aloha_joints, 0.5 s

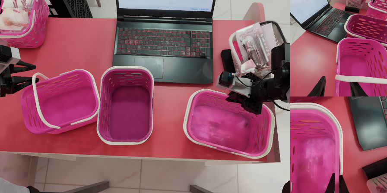R joints -6 104 83 -68 -30 -80, 343 -258 120, 6 49 -87, 97 -25 -7, 7. L joints 24 111 95 -79 57 92, 379 324 189, 30 -78 -55, -92 -39 5, 41. Camera 133 -35 845, 28 5 -96, 4 -100 -4
[0.422, 1.937, 1.664, -1.383, 0.991, 1.608, 0.44, -0.100, 1.814, 1.441, -1.185, -0.518, -1.402, 0.07]

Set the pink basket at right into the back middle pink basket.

[0.423, 1.934, 1.652, -1.376, 0.999, 1.603, 0.45, 0.001, 1.706, 1.659, -1.332, -0.481, -0.962, 0.00]
